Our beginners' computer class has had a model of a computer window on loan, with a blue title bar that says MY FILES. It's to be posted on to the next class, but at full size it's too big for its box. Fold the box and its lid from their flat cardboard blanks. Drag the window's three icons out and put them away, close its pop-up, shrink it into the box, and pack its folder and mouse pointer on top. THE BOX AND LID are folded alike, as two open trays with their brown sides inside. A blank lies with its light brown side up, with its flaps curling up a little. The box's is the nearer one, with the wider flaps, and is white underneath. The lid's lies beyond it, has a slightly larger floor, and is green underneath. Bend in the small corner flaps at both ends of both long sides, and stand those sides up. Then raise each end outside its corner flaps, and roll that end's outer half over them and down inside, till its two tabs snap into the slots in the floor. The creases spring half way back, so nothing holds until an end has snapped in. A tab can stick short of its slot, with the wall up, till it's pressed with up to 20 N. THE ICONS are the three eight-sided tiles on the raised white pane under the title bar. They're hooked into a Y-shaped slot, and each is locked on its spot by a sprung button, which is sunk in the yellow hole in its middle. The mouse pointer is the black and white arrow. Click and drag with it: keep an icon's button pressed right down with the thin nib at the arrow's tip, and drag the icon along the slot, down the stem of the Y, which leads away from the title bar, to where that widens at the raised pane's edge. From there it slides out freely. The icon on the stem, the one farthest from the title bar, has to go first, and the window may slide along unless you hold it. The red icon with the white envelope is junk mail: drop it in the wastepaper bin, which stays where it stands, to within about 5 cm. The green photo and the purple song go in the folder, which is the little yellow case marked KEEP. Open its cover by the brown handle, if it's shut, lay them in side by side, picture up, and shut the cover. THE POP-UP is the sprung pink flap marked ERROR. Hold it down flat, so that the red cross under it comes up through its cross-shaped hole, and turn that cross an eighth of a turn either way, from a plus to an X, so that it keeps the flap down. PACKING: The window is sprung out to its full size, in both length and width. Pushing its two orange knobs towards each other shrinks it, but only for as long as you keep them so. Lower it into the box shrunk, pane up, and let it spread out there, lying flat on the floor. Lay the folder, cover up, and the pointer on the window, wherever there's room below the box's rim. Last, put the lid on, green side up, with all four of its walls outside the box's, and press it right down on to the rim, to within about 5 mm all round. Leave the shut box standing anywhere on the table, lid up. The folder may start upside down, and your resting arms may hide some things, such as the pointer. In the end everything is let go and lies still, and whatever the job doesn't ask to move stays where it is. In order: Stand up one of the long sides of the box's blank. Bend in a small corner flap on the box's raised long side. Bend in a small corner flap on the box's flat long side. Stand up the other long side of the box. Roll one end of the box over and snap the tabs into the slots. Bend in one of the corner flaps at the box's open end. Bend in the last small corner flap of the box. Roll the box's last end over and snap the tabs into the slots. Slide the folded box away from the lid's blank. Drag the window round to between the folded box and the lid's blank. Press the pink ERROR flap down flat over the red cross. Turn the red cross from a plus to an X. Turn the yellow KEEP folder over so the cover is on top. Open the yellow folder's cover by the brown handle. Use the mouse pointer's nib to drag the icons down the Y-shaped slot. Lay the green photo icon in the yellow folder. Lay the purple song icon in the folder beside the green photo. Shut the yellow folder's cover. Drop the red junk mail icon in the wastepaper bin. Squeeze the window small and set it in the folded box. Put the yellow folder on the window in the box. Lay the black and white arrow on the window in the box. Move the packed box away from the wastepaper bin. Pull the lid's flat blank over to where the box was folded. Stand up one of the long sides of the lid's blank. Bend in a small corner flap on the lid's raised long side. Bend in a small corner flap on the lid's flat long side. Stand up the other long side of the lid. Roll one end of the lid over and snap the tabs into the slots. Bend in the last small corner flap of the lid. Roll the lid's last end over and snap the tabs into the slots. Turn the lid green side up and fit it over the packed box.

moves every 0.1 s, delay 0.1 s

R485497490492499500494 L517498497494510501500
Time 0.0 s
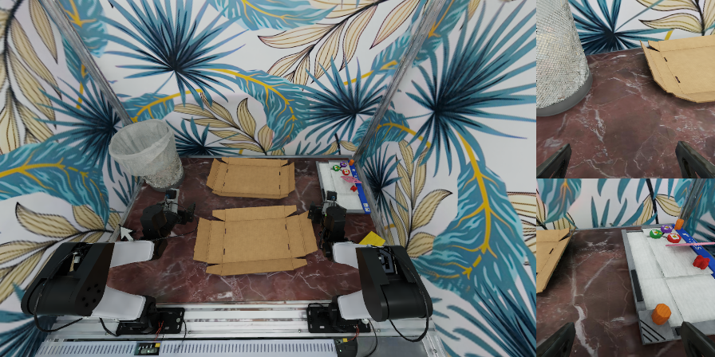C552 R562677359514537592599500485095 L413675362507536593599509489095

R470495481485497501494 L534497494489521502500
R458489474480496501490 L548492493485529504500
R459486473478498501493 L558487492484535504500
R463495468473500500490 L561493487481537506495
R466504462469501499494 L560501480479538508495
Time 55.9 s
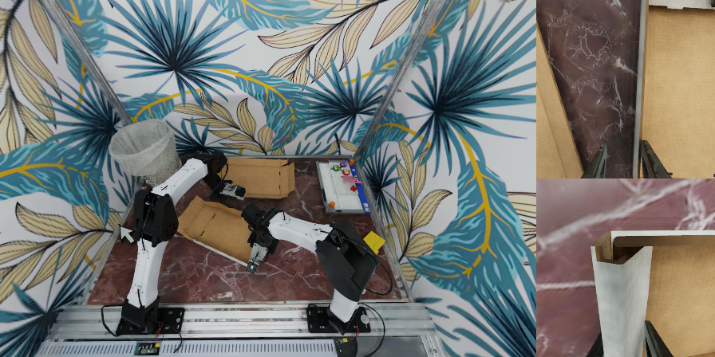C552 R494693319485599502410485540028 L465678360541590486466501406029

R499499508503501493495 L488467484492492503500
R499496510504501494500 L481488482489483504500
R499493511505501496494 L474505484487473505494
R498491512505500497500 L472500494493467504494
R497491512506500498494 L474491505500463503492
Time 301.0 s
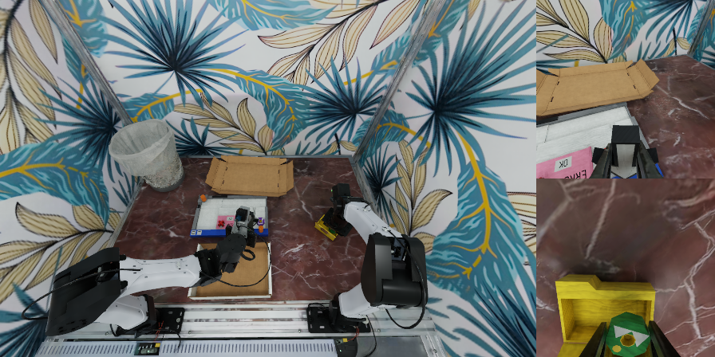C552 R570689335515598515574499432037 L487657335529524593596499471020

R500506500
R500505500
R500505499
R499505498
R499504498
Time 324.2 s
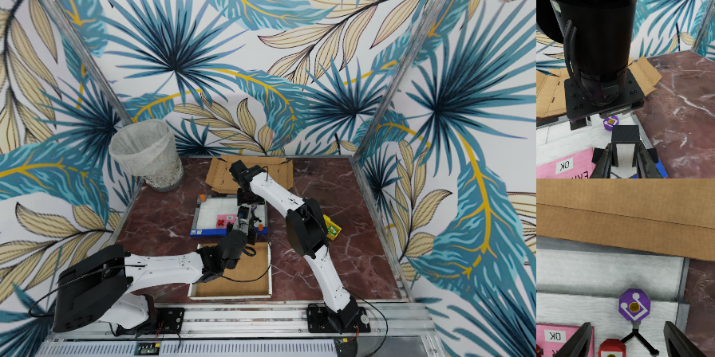C552 R484684363496597523600503507065 L487659338528526593596503471020

R506502505503504497500 L502498496500499496500
R506502505503504497500 L502498496500499496500
R505502505503503497500 L502497496500499497500
R505502505503503497500 L502498496500500497500
R505502505503503497500 L502498496500500497500
R506502505503503497500 L503498496500500497500
R505502505503503497500 L503498496500500497500
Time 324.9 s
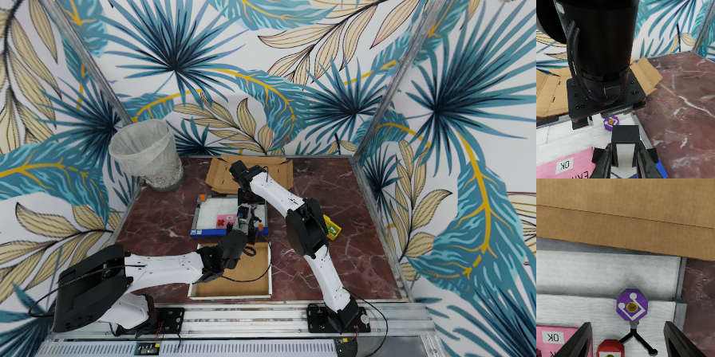C552 R485684363497597523600502506065 L487659338527526593596502471020

R504502504502503497500 L503498496500500497500
R504502503502503498500 L503498496500500497500
R503502503502503498500 L503498496500500497500
R503503503502502498500 L502498496500500497500
R503502503502502498500 L501498498
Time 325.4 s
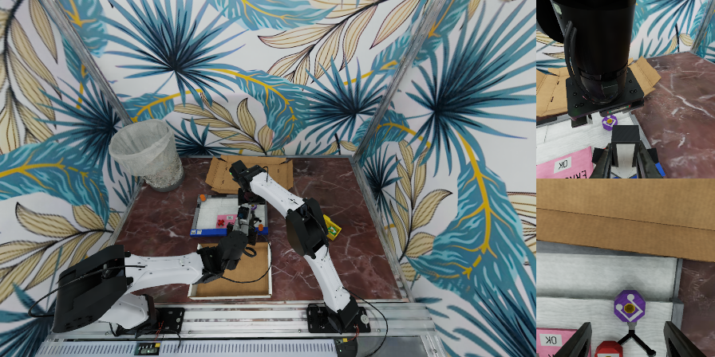C552 R485684363498597524600501505065 L487659337528526592596501471020

R503503503502502498500 L499498499
R503503503502502498500 L499498500
R503503503502502498500 L499498500
R503503503501502498500 L499498500
R503503503501502498500 L499498500
R502503502 L499498500
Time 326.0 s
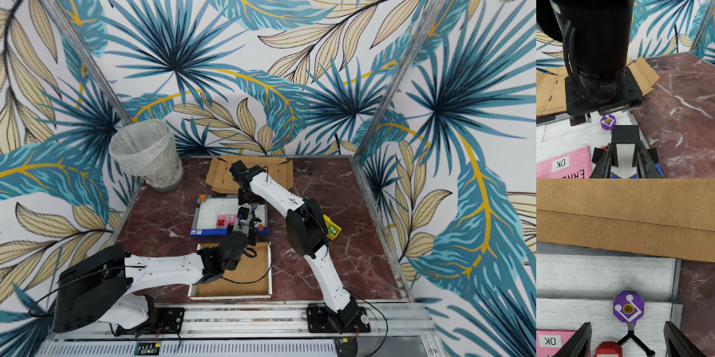C552 R485684363498597524600500505065 L488658337528526592596500471020

R502503502 L499498500
R502503502 L499498499
R502503502
R502503502
R501503502 L500498500
R501502501 L500498500
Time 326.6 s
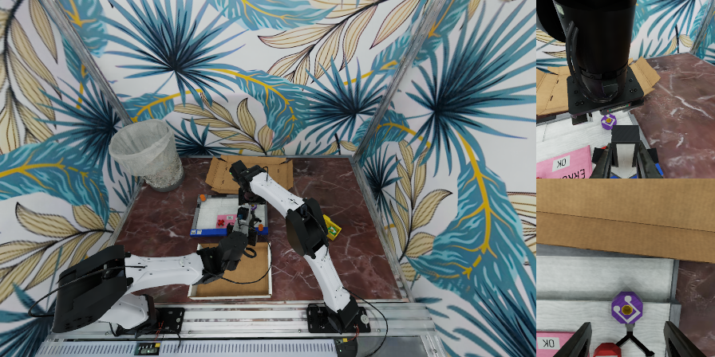C552 R486684363500597525600500504065 L487659337528526593596500471020

L500498500
R500498501 L500498500
R500498501
R499498501
R499498501
R499498501
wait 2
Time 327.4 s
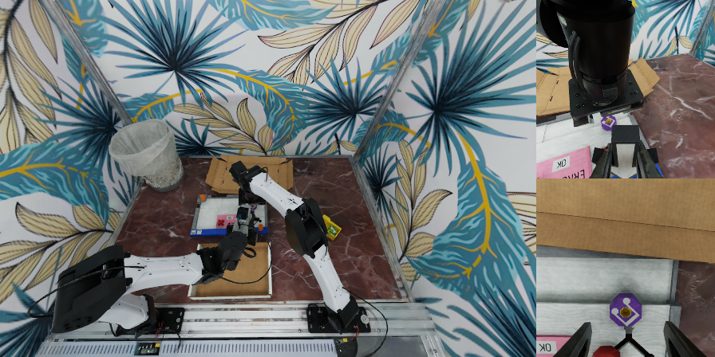C552 R486685364500597525600499503065 L487658337528525593596499471020

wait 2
R500504500 L500504500
R500509500 L500508500
R500514500 L500511500
R500517500 L501513500
R501518499 L502514500
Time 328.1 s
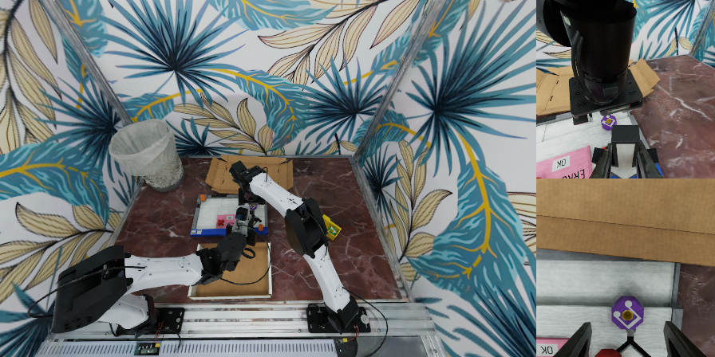C552 R485685364500597526600499503065 L487658337528524593596498471020

R501517499 L502517501
R502516499 L502517501
R502516499 L502517501
R501514499 L502515501
R502512499 L502513500
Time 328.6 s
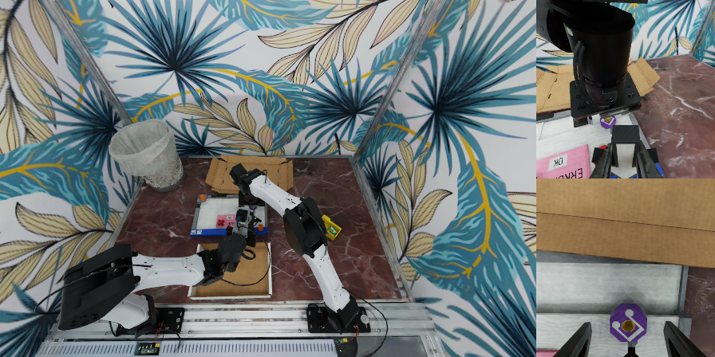C552 R485689365500597526600499503065 L487661337528524593596498471020

R502510498 L501512500
R503509498 L501511500
R503508497 L501511500
R503508497 L501511500
R503507497 L501511500499500503500
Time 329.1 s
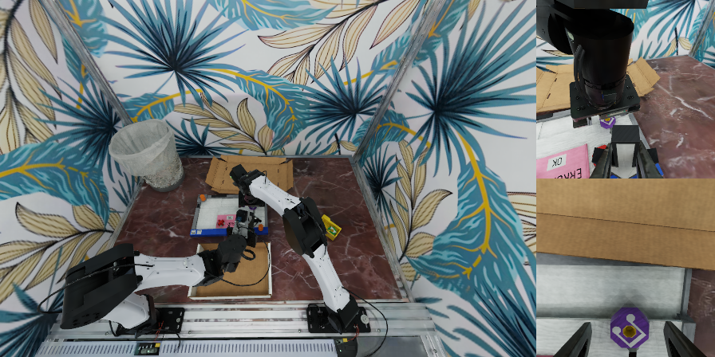C552 R485690365499597526600500503065 L487661337529523593596497471020

R503507497 L501511500499500503500
R503507497 L501511500499500503500
R503507497 L501512500499500503500
R503507497 L501512500499500503500
R503507497 L501511500499500503500
R502506498 L501507500
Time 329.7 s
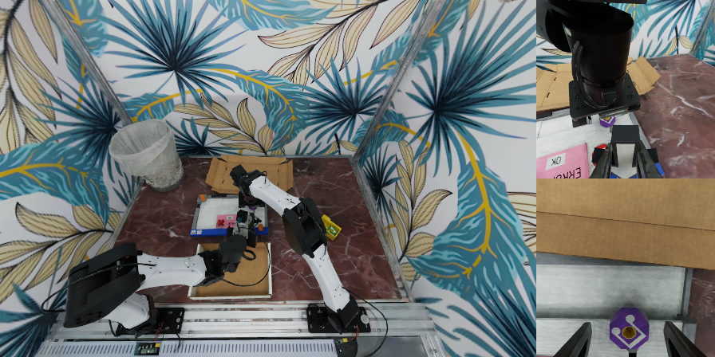C552 R485691365500597526600499503065 L487662337528524593596498471020

R501503499 L501506500
L501506500
L501506500
L500505500
L500504500
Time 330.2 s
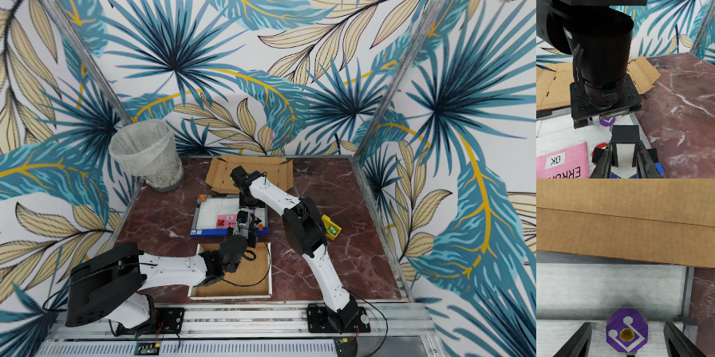C552 R486692364500597525600499503065 L487663337528524593596498471020

L500504500
L500504500
L500504500
L500504500
L500504500
L500504500
L500502500
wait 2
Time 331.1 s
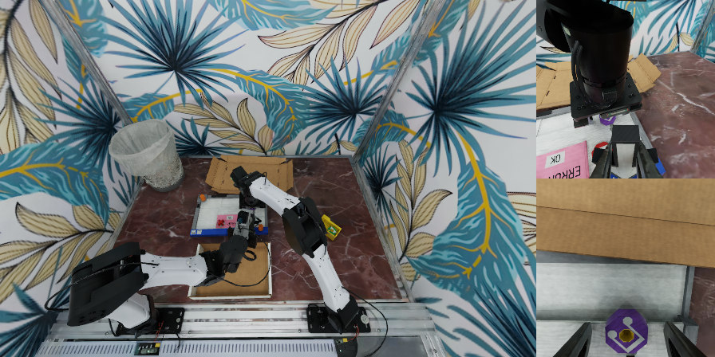C552 R486692364500597525600499503065 L487664337528524593596499471020

hold
R500499500501500500495 L500503500499500502500
R500499500501500500495 L499506499
R500499500500500500492 L499509499498500503500
R500498500500500500492 L499511498498500504500
R500498500500500500492 L498512498497501505500
R501498500500500500492 L498514498497501505500
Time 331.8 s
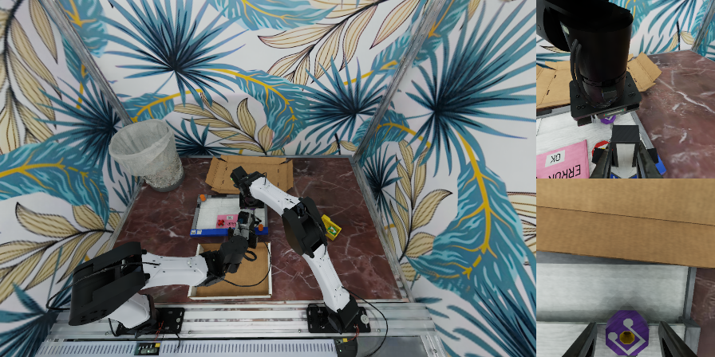C552 R486692364500597525600499503054 L487664337528525593596499471020

R501498500500500500492 L498514498497501505500
R501498500500500500492 L498513498497501505500
R501498504500500500492 L498513498497501505500
R501498509500500500492 L498513498497501505500
R500498513500500500492 L498513498497501505500
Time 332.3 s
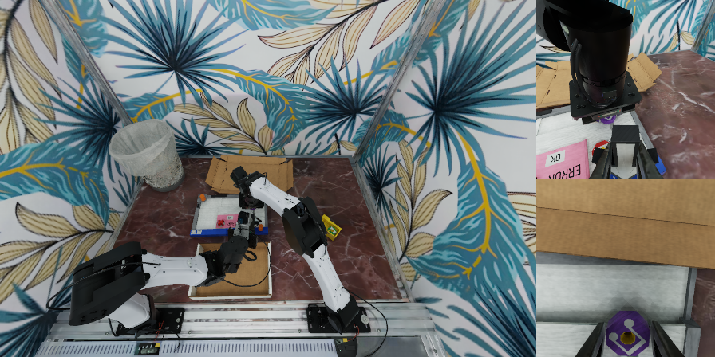C552 R486692364500597525600499503040 L487664337528525593596499472020

R499498517500500500492 L498513498497501505500
R500498516500499499492 L498513498497501505500
R500498518501499500492 L498513498497501505500
R500498514501499500495 L498508499498501504500
R500498508500499500506 L499503499499500502500
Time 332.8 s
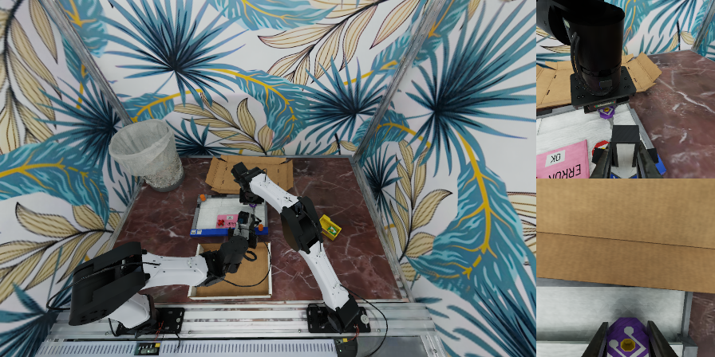C552 R486692370500597525600499502034 L487664337528525593596499472020

R499498502 L500499500500500501500
R498497500 L500494501500500499500
R497489501 L500489500
R497482501 L500484500
R497476501 L500481500
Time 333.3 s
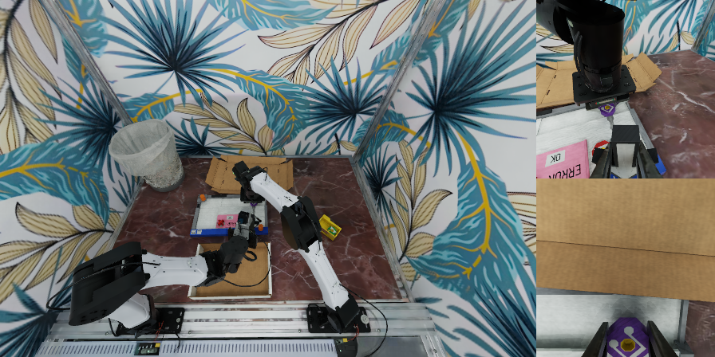C552 R486692371500597525600499502034 L487664337528525593596500472020

R498475499 L500479500
R499480497 L502477501502500497500
R500485496 L503475502502500496500
R500489496 L503474502503500495500
R499493497 L503474502503500494500
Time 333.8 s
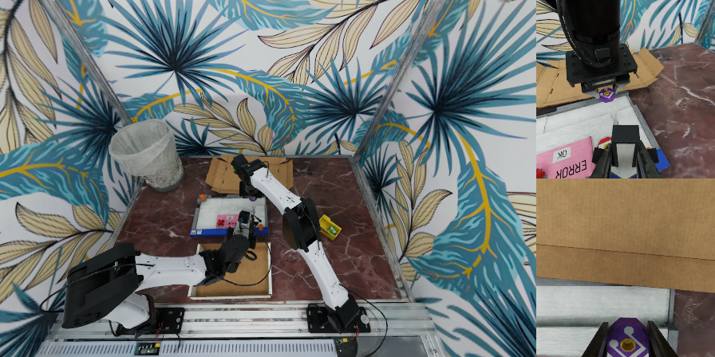C552 R486683372499596526600500502034 L487665336526529592596504471020

R499493497 L503472502504500493500
R499492498 L504471502504500493500
R498490498 L504470503504500493500
R498489498 L504469503504500492500
R498491498 L505469503504500492500
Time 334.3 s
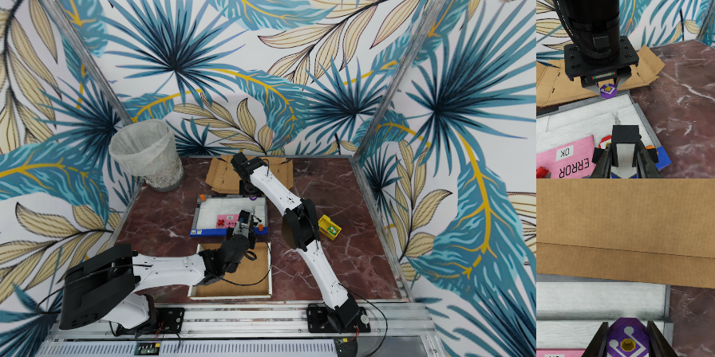C552 R486681372500597526600499502034 L486665336526530592596505471020

R499495498 L505469503504500491500
R499498498 L506469503505500491500
R498499499 L506469503505500491500
R497498499 L506469503505500491500
R497498499 L506469503505500491500
